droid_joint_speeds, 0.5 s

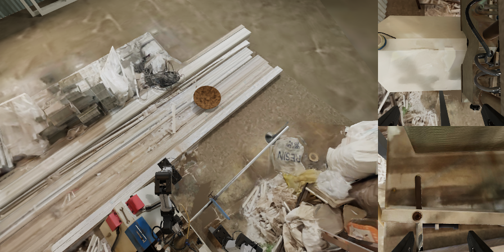R joints 52 110 48 2 -17 -30, 205 33 40, 6 56 -83, 100 -7 2, 61. L joints 13 76 97 -85 7 10, 268 350 366, 46 -2 -89, 0 -100 3, 94. Camera 77 8 1524, -27 -32 -91, -76 65 0

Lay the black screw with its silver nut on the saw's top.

[0.06, 0.14, 0.18, -0.18, 0.11, 0.02, 0.35, 0.00, 0.00, 0.00, 0.00, 0.00, 0.00, 0.00]
